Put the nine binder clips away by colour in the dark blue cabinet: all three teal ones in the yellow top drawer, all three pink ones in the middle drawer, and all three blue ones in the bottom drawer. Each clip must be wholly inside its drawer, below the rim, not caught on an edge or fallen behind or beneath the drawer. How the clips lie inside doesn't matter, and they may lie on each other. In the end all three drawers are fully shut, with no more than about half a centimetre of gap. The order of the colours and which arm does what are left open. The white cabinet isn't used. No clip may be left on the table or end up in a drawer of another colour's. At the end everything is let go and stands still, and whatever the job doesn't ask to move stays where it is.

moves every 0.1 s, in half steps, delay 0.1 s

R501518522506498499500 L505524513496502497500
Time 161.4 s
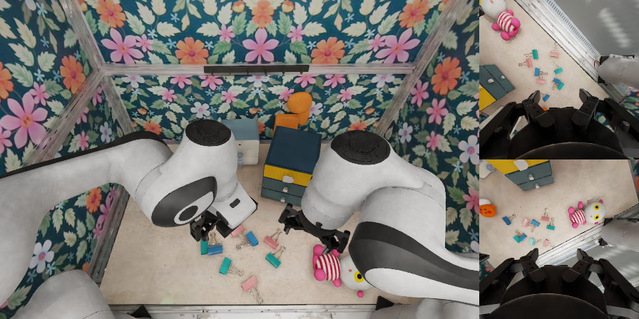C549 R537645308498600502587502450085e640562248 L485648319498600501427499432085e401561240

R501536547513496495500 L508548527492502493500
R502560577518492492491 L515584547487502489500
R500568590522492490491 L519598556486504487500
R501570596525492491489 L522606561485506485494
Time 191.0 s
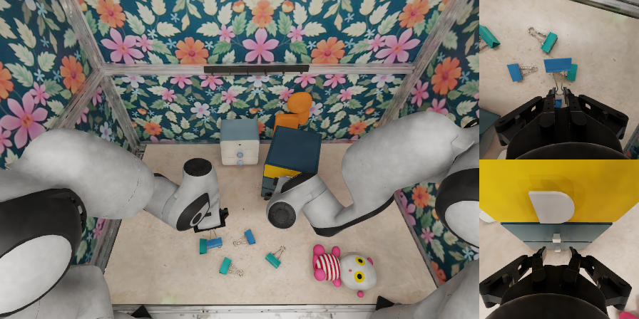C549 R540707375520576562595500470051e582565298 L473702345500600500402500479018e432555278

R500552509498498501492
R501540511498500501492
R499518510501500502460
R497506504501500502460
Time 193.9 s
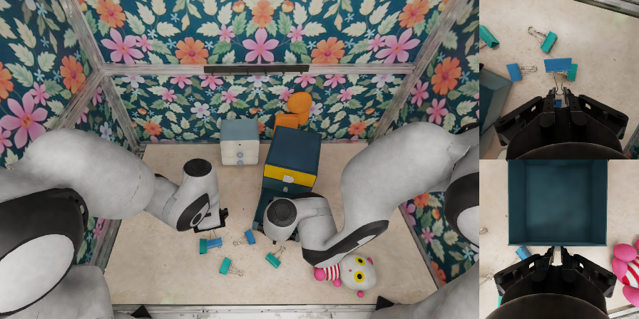C549 R529715340507597523596500470016e584563295 L473703345500600500402500479018e432555278

R500500500500500500535
R494494501501498502526
R495470496501498502517
R497446490501500502508
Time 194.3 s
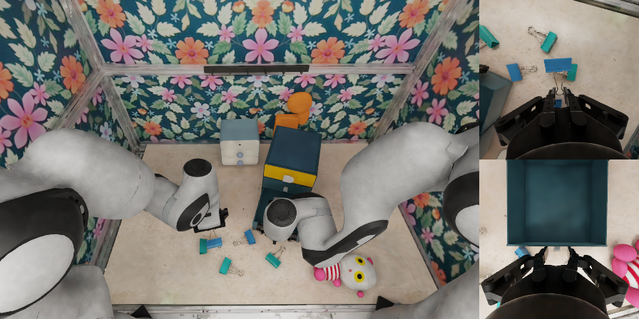C549 R529714340507597523596500471051e586562292 L473703345500600500402500479018e432555278

R520422496 L521490509503506501490
R540420503 L544478517504510500490
R583442522 L574462530506516499490
R608464538 L586456535507520501490
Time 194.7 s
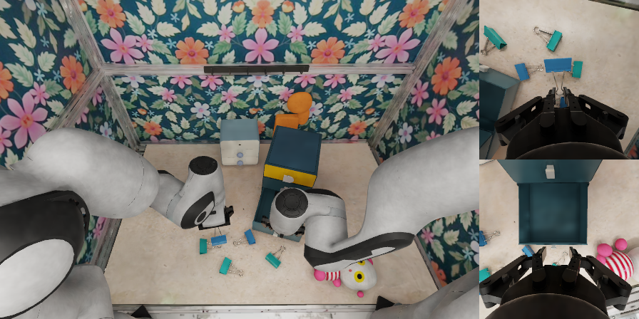C549 R537699341507597524596500470051e595556281 L481698348502600503401502487018e434556278

R627484546 L598452540509522500490
R619488546 L602452539509524500490
R616496543 L604456543510524501490
R617504545 L605462545510524501490
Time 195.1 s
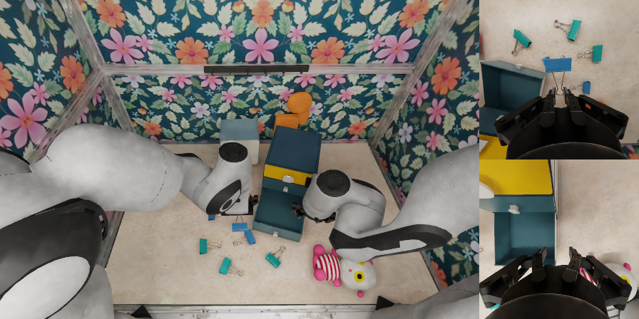C549 R563696351508597523595500470051e604554275 L503688357504599511400503505018e442557279

R614518544 L609484544510526501490
R609524544 L609500544510526501490
R583524534 L598536540510522501490
R564516528 L587558536510518501490
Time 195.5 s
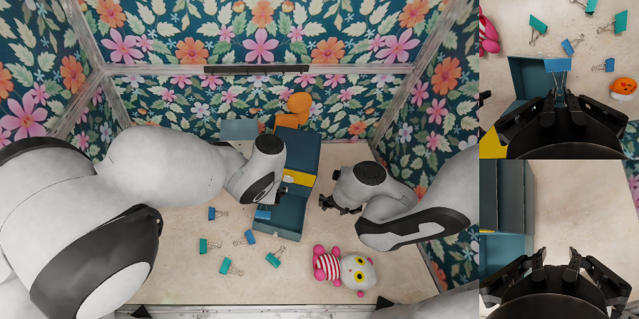C549 R587701360507597523595500470051e608554278 L526688365506598518403501524018e456563283

R526506513 L549582523505510502490
R505500504 L525586516502504499490
R493500499 L506574506
L504564503
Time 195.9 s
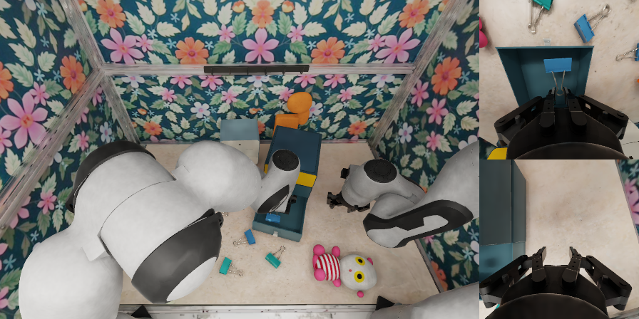C549 R590701361507597523596500471051e608555282 L532706368506598520404500529018e469572289

L504548500
L504540500
L501520502500500500518
L501506502500500500518
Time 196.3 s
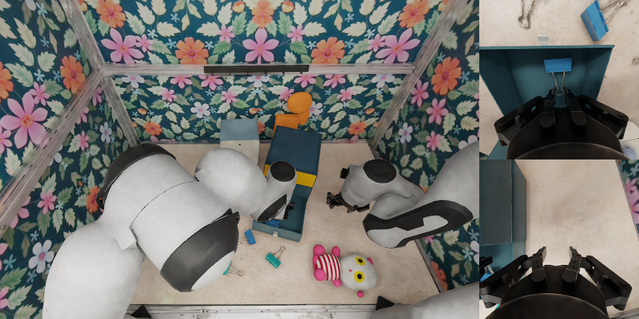C549 R590701361507597523596500471051e608555282 L532715368506598520404500529018e474577292

L503496501500500500518
L500496500498500501512
L499476498
L500454500
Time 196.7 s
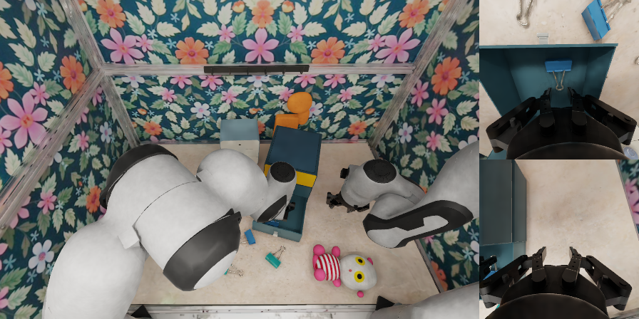C549 R590701361507597524596500471051e608555282 L533714368506598520404500529036e472575292

L493420499500496500500
L487406498498492501500
L456440495495468498500
L429482496490442499500
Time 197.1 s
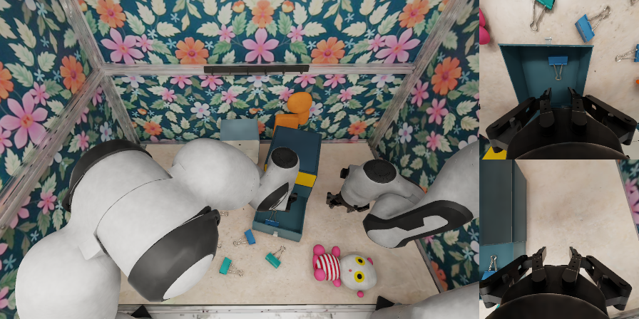C549 R590701361507597524596500471051e608555282 L530697368505598518402502518037e466569288

L412514499491436500505
L425508496493436499505
L428500494495436498507
L422504495494436501500
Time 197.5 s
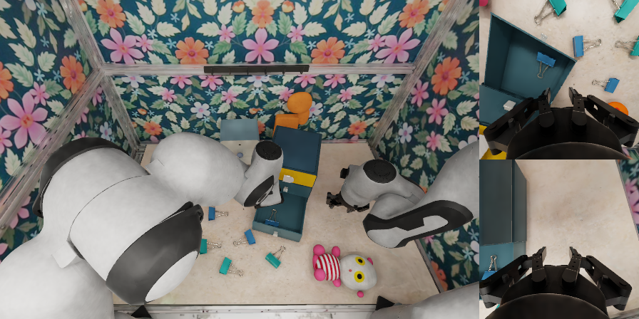C549 R590701361507597524596500471051e608555282 L513699368498599513405502469042e461566286

L421506498495436503506
L425502496497436504500
L425502496500436504507
L422506495498436505500
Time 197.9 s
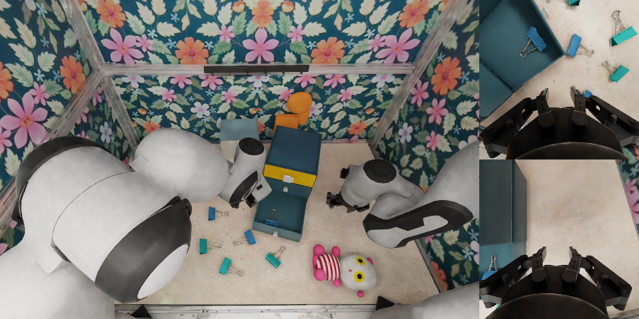C549 R590701361507597524596500471051e608555282 L496701368491599508432500427049e458564286

L421506498499434507506
L423504497501436506500
L426504495504438507507
L425504496504436507500
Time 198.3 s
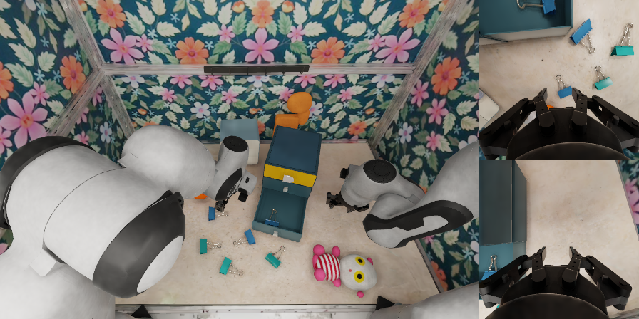C549 R590701361507597524596500471051e608555282 L479702368484599502475498403056e456563286

L435502498503446510505
L446502498502458508500
L476502498503478505500
L493502499
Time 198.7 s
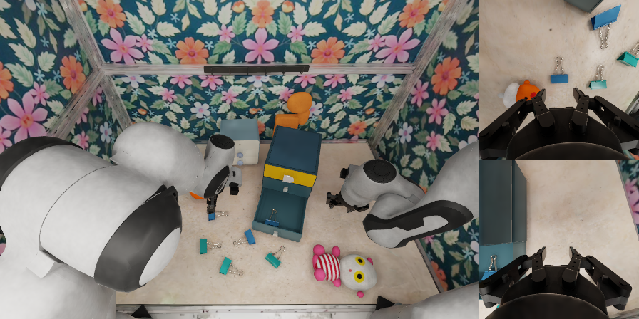C549 R590701361507597524596500471051e608555282 L468703368479598498506500400061e455563286

hold
hold
L496500500
hold
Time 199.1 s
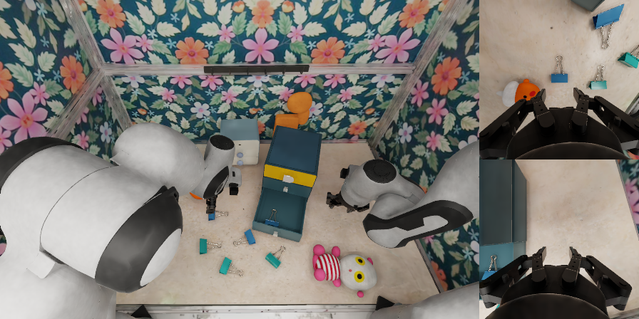C549 R590701361507597524596500471051e608555282 L469703368479598499506500400061e455563286

hold
hold
hold
L500524500
L500546500500502500500
